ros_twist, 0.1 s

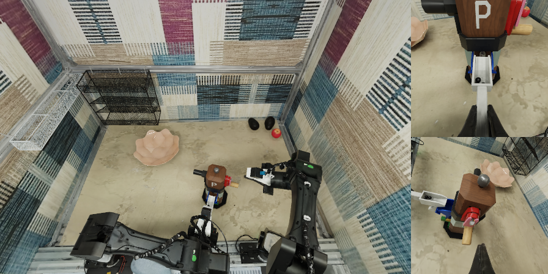R 207 -232 247, 38 79 -48, 91 -22 36, 0. L 94 -75 143, 86 -22 -45, -26 -96 -3, 12. Camera -132 -73 893, 64 -1 -77, -3 -100 -1

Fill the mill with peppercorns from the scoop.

right_twist: {linear: {x: 0.000, y: 0.000, z: 0.000}, angular: {x: 0.00, y: 0.00, z: 0.00}}
right_gripper: {position: 0.000}
left_twist: {linear: {x: 0.007, y: 0.005, z: 0.029}, angular: {x: 0.17, y: 0.48, z: -0.02}}
left_gripper: {position: 0.000}
